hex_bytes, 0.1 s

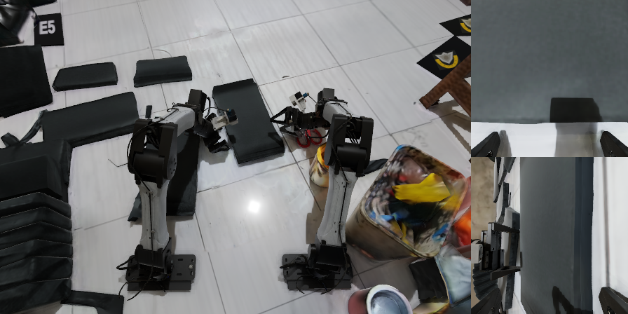R 156 825 614, -87 45 21, 49 86 16, 92. L -50 858 576, 55 82 18, 31 0 -95, 95. Camera 876, 0 87 50, 100 0 0

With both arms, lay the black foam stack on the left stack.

7F87FD80080180480A05F8077FB7FC800800800000
